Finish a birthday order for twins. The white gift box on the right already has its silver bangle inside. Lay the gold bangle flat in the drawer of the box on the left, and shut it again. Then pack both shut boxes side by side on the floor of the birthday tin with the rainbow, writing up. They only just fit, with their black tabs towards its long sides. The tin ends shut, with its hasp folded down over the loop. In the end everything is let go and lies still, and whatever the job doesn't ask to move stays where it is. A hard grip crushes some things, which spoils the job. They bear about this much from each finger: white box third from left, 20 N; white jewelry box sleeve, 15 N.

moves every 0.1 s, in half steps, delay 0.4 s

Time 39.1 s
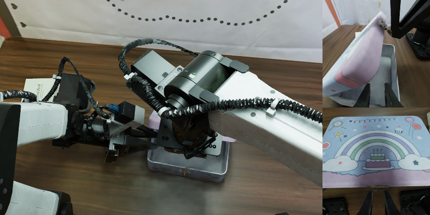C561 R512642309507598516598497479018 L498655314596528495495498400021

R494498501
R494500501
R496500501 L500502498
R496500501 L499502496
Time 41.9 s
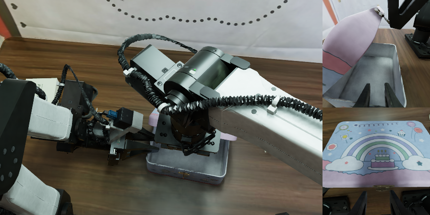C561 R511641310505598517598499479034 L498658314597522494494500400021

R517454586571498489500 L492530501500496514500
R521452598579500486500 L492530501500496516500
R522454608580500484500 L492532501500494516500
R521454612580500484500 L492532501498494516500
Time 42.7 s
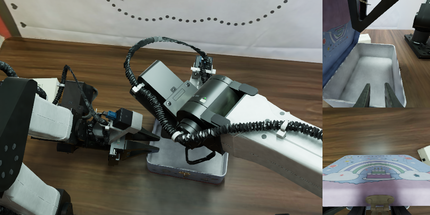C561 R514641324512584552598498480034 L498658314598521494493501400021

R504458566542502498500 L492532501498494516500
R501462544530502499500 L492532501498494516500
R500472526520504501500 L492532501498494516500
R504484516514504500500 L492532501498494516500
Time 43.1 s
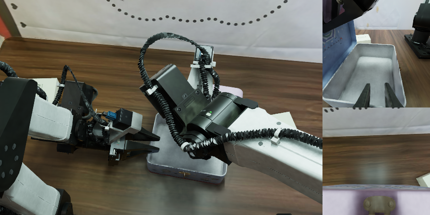C561 R518641337516566574598497482034 L498658314598520494493501400021

R508490511512506498500 L492532501498494516500
R508492511510506499500 L492532501498494516500
R507492509508506499500 L492532503496494517500
R505494505506504501500 L492532503498494516500
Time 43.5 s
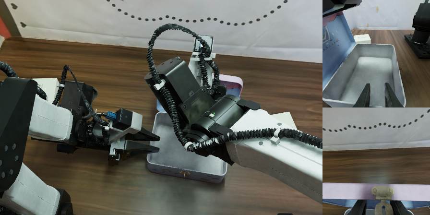C561 R517637343514557581599499483034 L498658314598520494493501400021

R505496503 L492532501496494517500
L492532501496494517500
L492532501496494517500
L492532501496494517500
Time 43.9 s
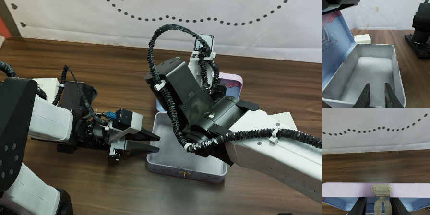C561 R517636344516554582598499481034 L498658314598520494493502400021

L492532501496494517500
L492532501496494517500
L492532501496494517500
R499496490 L492514501496494517500
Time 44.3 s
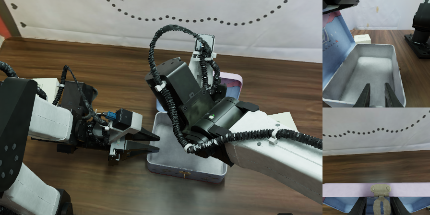C561 R518636344517553583598500481034 L498658314598520494493502400021

R497496482 L492496501496494517500
R493494456 L465470507496494517500
R490494435 L437446514496496513500
R490494410 L417448527483482519540
R501500399493500497500 L407464516466470527540
R530504415479498495540 L404482510451460534540
R553504433464494491540 L413490511445454539533
R579502460450490491540 L413494525445450541524
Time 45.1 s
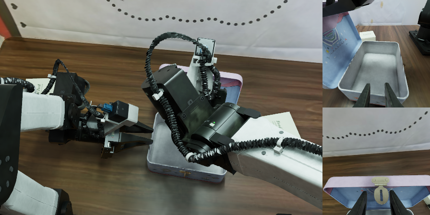C561 R516633340516551585598502481034 L493655319596528500498505400031

R583498473439482495522 L408496536443444541508
R580502480433472496512 L405500543442440541500
R567514476427462499500 L403502543440436542500
R556536471425454501500 L401502543442434543500
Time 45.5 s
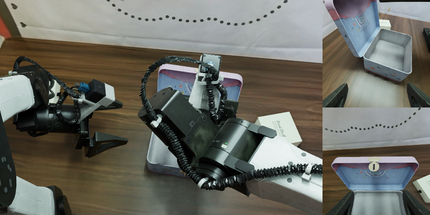C561 R520631330515555582598501481078 L479652325588544515521491403089

R548546470424450505500 L397500544444432545500
R540556472424448507500 L393500544444430545500
R537554474425448511500 L391504543444428545500
R537560478430450517500 L389508541444428545500
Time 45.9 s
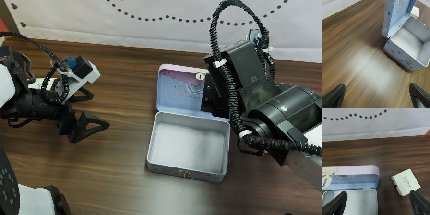C561 R539630332518573566598495479094 L466653333571566524550477416093

R544566481432454518500 L388508537444428547500
R541574480438458519500 L388504537446428547500
R535574480442460519500 L388504535447430549500
R514562484456466519500 L399506527448434546500
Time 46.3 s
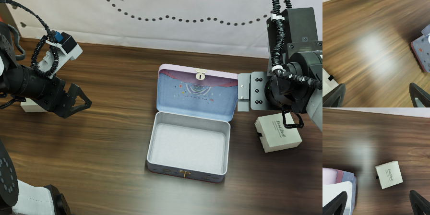C561 R554638333513591539599489492094 L451653342546585526577475442093

R500552486467472519500 L406506520450436546500
R484548486478480517500 L428522505461450536500
R476550489488488516500 L445536494472466527500
R472546492492492515500 L465546483480480517500
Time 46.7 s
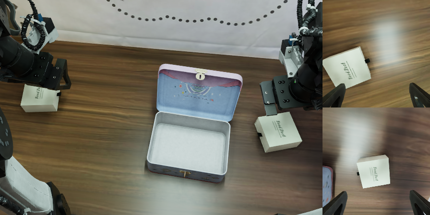C561 R567652333509599512599490508094 L436655352520597515596484475093

R470546488492494515500 L476548487488488512500
R470532488490496516500 L482536491493492509500
R470520486490496516500 L484522500497494509500
R470514486490496516500 L483510505501496508500
